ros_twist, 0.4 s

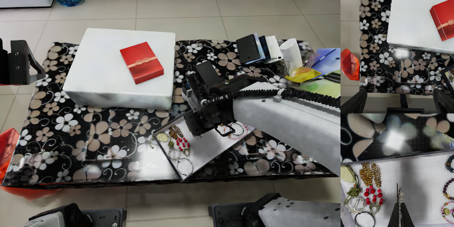R 263 -100 68, 18 11 -98, 40 -91 -3, 3. L 273 280 313, 45 1 -89, 4 -100 1, 94. Camera 52 0 566, 46 -3 -89, -4 -100 2

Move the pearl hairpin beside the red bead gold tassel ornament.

right_twist: {linear: {x: -0.102, y: 0.035, z: -0.001}, angular: {x: 0.00, y: 0.01, z: -0.32}}
right_gripper: {position: 0.000}
left_twist: {linear: {x: 0.000, y: 0.000, z: 0.000}, angular: {x: 0.00, y: 0.00, z: 0.00}}
left_gripper: {position: 0.094}
